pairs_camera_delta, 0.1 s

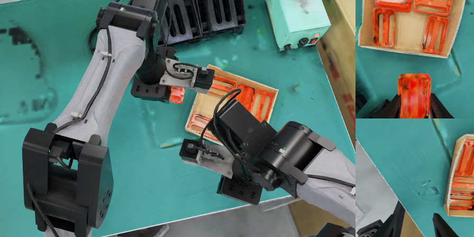R 100 106 723, -17 26 95, 30 -91 30, 51. L -22 -58 794, 29 34 90, -21 94 -28, 40. Camera 822, 0 -30 -95

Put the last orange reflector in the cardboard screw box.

R: position x=+7 y=+3 z=-4 rotation rx=+0.1 ry=+1.1 rz=+2.1 grip=+1 | L: position x=+74 y=+6 z=-1 rotation rx=-1.2 ry=+0.8 rz=+4.9 grip=-11
